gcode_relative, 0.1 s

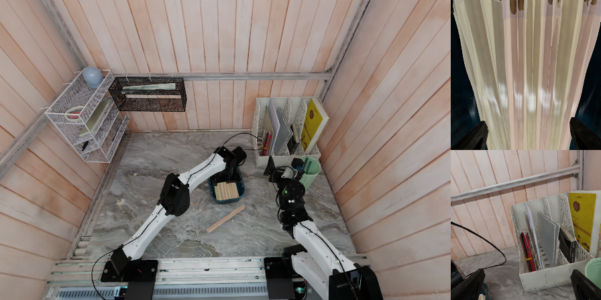R 333 -286 259, 100 -8 4, -7 -97 -21, 91. L 371 -62 27, 11 3 -99, 17 -99 -1, 86. Camera -122 -53 885, 63 -1 -77, -2 -100 0

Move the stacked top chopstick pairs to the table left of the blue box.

T2 G91 G1 X0.0 Y0.0 Z0.0 A0.0 B0.0 C0.0 S87.3
